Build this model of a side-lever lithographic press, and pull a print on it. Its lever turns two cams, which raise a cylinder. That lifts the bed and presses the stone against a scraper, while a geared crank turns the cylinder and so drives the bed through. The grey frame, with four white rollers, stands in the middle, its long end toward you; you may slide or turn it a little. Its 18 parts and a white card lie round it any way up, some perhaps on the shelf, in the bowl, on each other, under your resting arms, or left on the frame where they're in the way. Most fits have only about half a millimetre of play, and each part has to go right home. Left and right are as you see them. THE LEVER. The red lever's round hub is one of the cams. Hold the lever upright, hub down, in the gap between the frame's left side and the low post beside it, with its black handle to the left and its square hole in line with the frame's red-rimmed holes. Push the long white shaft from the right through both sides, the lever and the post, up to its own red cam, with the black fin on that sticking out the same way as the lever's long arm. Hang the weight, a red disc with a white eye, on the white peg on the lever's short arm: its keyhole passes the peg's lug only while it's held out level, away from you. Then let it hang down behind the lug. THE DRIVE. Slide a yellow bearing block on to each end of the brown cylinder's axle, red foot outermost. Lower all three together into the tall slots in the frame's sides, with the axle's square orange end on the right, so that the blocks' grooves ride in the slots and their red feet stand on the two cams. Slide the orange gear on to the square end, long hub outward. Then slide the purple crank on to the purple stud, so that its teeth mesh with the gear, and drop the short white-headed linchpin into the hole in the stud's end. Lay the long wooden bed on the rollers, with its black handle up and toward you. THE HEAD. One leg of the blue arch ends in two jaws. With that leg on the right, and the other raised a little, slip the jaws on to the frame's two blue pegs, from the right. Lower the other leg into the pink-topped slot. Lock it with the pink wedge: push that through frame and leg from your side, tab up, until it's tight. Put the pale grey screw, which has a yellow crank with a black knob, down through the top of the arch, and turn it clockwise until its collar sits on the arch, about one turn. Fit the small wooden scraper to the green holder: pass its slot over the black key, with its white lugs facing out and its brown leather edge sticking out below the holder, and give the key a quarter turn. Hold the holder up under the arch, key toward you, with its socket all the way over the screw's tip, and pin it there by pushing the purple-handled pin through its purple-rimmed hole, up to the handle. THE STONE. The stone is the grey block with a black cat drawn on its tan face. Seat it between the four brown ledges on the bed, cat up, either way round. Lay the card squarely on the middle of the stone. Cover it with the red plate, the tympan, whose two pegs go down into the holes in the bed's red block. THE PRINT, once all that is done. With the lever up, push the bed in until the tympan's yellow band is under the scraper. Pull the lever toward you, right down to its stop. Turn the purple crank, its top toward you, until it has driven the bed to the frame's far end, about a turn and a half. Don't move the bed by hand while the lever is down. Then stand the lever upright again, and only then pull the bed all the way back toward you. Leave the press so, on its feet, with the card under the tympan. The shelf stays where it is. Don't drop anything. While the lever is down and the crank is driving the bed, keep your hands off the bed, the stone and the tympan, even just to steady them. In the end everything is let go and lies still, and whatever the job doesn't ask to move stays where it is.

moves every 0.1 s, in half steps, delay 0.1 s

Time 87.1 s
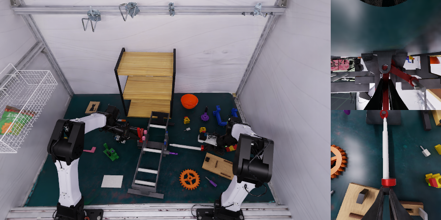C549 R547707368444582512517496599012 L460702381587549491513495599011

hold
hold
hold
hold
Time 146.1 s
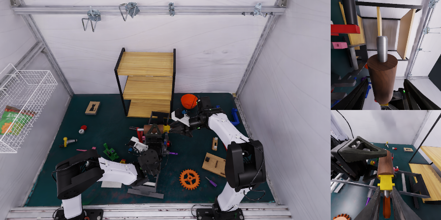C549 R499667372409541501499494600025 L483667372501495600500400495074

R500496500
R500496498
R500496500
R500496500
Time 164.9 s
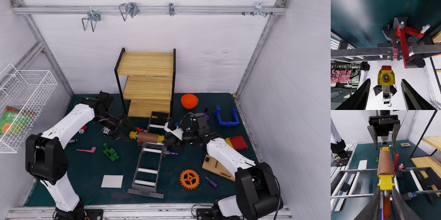C549 R492673362410541516518501598025 L454672369572569493517492598064

R537496501514484499490 L485496497
R548486513515486501490 L493504496499504502500
R551476525515492503490 L491506498
R531480509509492502490 L493500479514518505467
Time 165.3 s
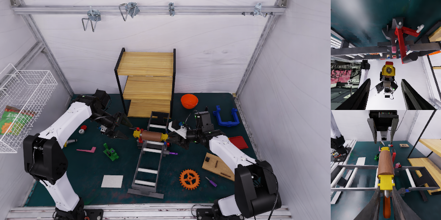C549 R499672366411541518516492598025 L453671369572569493517492598064

R513488493503490503490 L495492460529534508467
R500496484497490503490 L495482444542546511482
R498498484495492503490 L492474432551554515500
R497496486495494503490 L489474429555562516500
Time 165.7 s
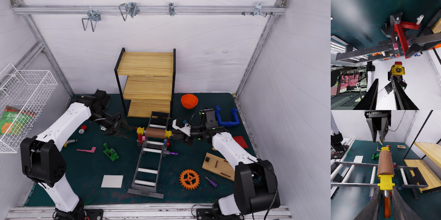C549 R501671367411541518515488598025 L454667363570571492534476591031

R497494488495494503490 L486482431558568519500
R498494490495494503490 L483490436562576520500
R498496492497496503490 L482492443567584521500
R499500494 L481494453569590521500
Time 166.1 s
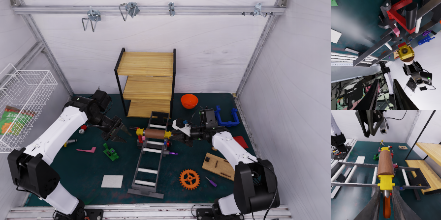C549 R500671366409540515512490599025 L454662354563577492564454562031

R499502496 L483494463571592522500
L483494479573596520500
L483494488573598520500
L483496498571600520500
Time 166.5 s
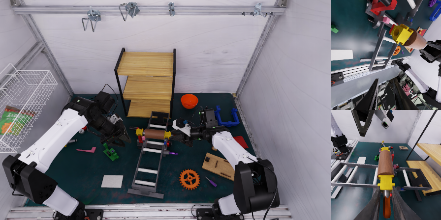C549 R500670366409539515512490599025 L455660349554584491584447511031

L484500504569602521500
L484504512567604521500
L484510520563604524500
L486518534559606525500
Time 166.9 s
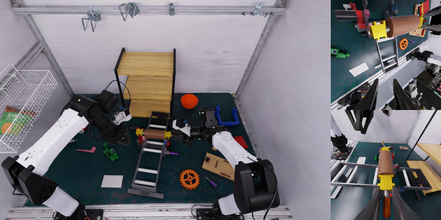C549 R500670366409539515512490599025 L455658348545589495579458455031

L487524542558608527500
L490530554556608528500
L490532560554608526500
L490534572549602525500
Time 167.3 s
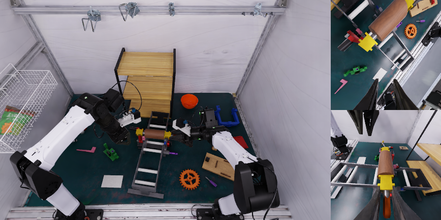C549 R500670366409539515512490599025 L455661354534594498547481414031

L490536580545596524500
L491538584540586523500
L493538582536578522500
L490532572527560518500
